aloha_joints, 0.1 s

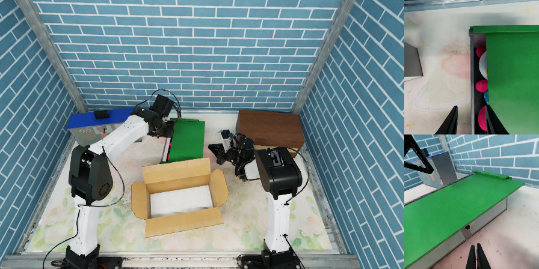R joints 10 122 52 55 -44 2, 462 -111 71, 57 80 -21, 77 -60 -22, 0. L joints -27 123 113 -50 -12 -20, 493 92 141, 52 -5 -85, -8 -100 1, 32. Camera -132 -48 875, 64 -2 -77, -1 -100 2
[-0.469, 2.153, 1.975, -0.872, -0.207, -0.341, 0.34, 0.168, 2.124, 0.903, 0.954, -0.768, 0.032, 0.00]

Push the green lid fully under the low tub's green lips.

[-0.469, 2.153, 1.975, -0.872, -0.207, -0.341, 0.34, 0.186, 2.084, 0.932, 0.880, -0.762, 0.140, 0.00]
